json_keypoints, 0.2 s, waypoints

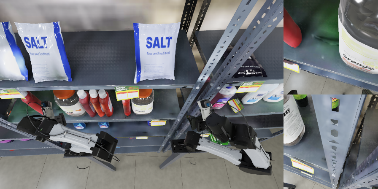R 108 -300 607, 77 30 -57, 35 -93 -2, 80. L 139 431 540, 68 25 -69, 28 -96 -7, 70. Camera -189 -9 1302, 52 -3 -86, -4 -100 2
{"right": {"points": [16.2, -336.2, 674.7, 90.5, -253.1, 607.8, 126.1, -346.8, 606.0]}, "left": {"points": [57.0, 401.1, 622.4, 151.5, 387.9, 536.9, 126.6, 474.1, 543.4]}}

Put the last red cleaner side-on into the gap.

{"right": {"points": [16.1, -336.4, 674.6, 90.5, -253.4, 607.8, 126.0, -346.7, 606.0]}, "left": {"points": [38.1, 449.8, 586.7, 152.2, 430.2, 531.1, 131.1, 519.2, 531.7]}}
